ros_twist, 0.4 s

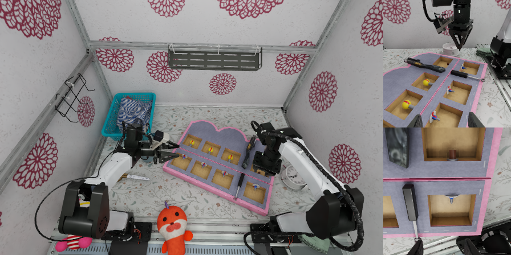R 207 -252 157, -2 0 -100, -42 -91 1, 40. L 260 108 230, 4 -99 -13, -100 -4 1, 44. Camera -147 49 876, 64 0 -77, 1 -100 1

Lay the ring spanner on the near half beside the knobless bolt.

right_twist: {linear: {x: 0.001, y: 0.001, z: 0.001}, angular: {x: 0.00, y: -0.01, z: 0.00}}
right_gripper: {position: 0.041}
left_twist: {linear: {x: 0.000, y: 0.000, z: 0.000}, angular: {x: 0.00, y: 0.00, z: 0.00}}
left_gripper: {position: 0.045}
